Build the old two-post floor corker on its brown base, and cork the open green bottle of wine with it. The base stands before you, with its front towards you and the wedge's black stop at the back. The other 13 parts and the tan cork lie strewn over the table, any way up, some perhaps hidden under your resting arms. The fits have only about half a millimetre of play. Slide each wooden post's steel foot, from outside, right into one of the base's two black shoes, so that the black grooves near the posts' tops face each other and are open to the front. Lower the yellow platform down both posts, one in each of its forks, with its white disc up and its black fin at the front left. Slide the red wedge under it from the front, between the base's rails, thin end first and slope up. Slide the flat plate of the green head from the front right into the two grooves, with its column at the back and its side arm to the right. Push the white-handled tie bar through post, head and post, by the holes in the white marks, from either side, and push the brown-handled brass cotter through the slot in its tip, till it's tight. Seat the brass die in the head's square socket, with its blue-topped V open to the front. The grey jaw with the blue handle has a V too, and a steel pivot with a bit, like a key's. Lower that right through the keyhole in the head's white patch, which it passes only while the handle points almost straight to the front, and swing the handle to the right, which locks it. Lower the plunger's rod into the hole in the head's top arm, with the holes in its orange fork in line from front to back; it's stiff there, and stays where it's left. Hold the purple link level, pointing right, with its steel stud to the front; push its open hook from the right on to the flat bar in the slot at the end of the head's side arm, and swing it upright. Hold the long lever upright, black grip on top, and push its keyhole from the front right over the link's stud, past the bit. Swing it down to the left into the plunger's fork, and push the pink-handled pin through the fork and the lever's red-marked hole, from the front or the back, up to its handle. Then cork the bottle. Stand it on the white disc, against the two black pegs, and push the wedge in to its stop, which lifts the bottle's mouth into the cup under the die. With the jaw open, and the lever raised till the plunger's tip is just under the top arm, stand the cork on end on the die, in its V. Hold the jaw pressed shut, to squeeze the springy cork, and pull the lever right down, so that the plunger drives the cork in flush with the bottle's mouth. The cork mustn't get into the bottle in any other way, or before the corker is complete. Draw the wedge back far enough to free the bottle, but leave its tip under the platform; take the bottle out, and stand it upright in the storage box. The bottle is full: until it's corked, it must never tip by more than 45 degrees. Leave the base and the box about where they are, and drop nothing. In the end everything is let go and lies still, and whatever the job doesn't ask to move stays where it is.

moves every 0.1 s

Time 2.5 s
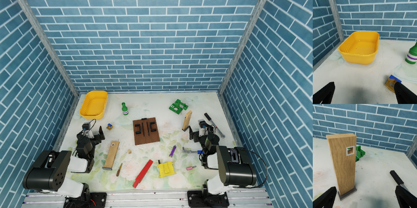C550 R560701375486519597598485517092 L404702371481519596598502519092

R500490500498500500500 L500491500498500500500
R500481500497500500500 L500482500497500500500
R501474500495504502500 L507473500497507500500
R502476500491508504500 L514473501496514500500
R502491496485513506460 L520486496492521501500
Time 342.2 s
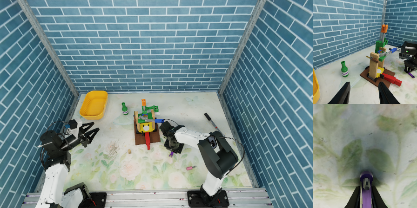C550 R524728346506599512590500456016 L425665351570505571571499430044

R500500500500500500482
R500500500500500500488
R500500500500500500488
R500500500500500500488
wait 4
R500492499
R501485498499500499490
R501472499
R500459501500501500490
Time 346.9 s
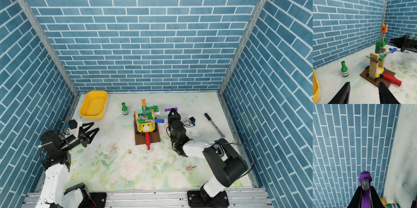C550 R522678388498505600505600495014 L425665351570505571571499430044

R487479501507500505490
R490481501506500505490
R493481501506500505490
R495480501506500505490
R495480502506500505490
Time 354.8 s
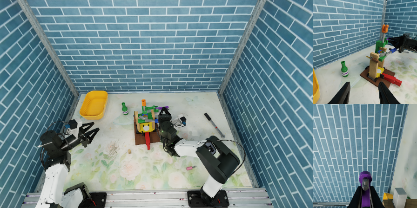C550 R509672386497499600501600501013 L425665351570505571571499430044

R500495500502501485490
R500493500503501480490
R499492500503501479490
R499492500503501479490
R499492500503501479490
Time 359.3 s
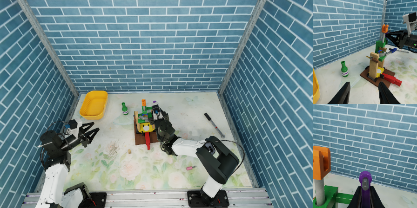C550 R497664384480489597597481518014 L425665351570505571571499430045

hold
R501501500499501501526
R501501500500501501526
R501500500500500501521
R502500500
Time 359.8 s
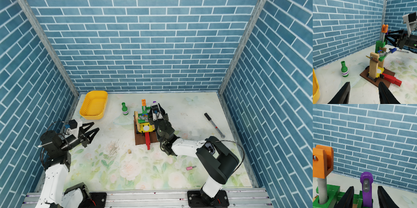C550 R496665384480490597596481518038 L425665351570505571571499430045

R502500501
R502500501
R502500500
R502500500
R502500500
R502500500
hold
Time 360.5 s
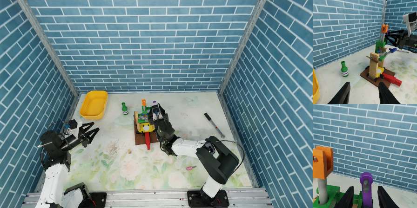C550 R496664384480490597597482518038 L425665351570505571571499430045

hold
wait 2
R501502500
R501502500
hold
hold
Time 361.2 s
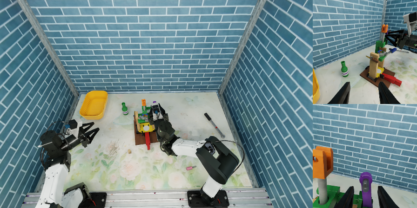C550 R496664384480489597597482518038 L425665351570505571571499430045

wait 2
R500501496
R501501492
R502501489
R503496487
R503491482
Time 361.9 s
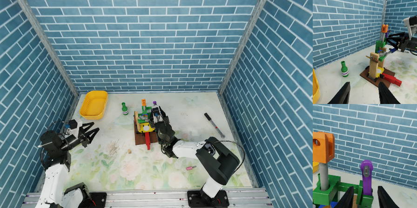C550 R497668382480492598596480519038 L425665351570505571571499430045

R504489479503500502500
R509487473501499500500
R512486469499499497500
R521494485496498494500
R526507503492497491500
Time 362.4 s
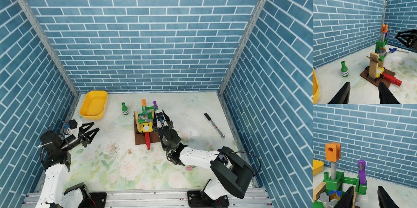C550 R502663373478492597596481520038 L425665351570505571571499430045

R526522517489496488500
R526534519485494488500
R522535514484491490500
R520532510484490492500
R521530507484491495500
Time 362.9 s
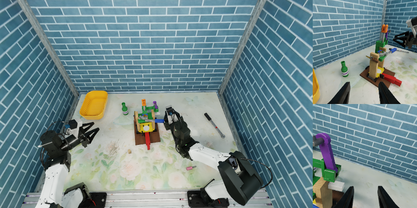C550 R517673381478510597593473524038 L425665351570505571571499430045

R523530505483492496500
R526531503483492497500
R516523500487493498500
R516522499486493499500
R519523499485494499500
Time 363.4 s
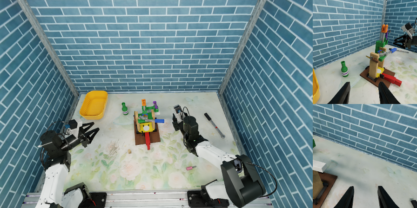C550 R529684383476528593592475531038 L425665351570505571571499430045

R527524502484495499500
R521515502488496499500
R518511503488495499500
R520512505488495499500
R527517506485495498500
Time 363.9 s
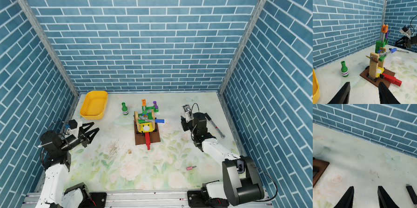C550 R542691385478544587592480533038 L425665351570505571571499430045

R522517505487496498500
R519519503486495498500
R521518504486494498500
R528519507485494498500
R523515506488495499500
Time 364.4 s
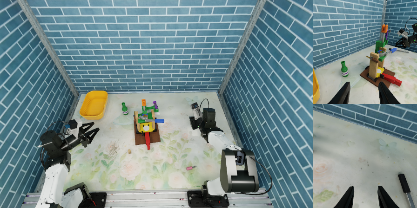C550 R556698388481558579593484534038 L425665351570505571571499430045

R520516505488494499500
R521518505488493500500
R527519508487493500500
R522515505489494500500
R520515503490493501500
